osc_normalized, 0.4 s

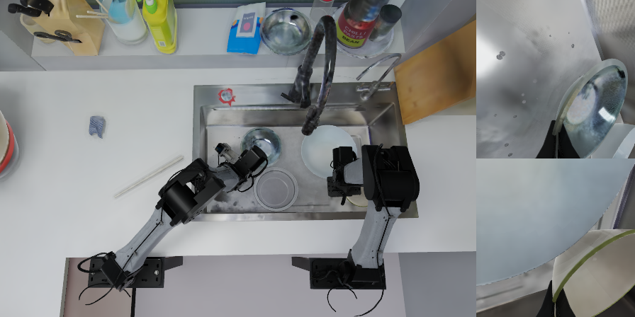R 266 -369 56, 0 -30 -95, 1 -95 30, 3. L 371 -39 44, 47 -20 -86, 67 -56 49, 4. Camera 72 0 1239, 25 0 -97, 1 -100 0

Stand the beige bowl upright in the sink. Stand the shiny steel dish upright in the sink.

[-0.004, -0.002, 0.004, 0.000, -0.003, 0.003, 0.16, -0.006, 0.003, 0.000, 0.005, -0.002, 0.003, 0.21]
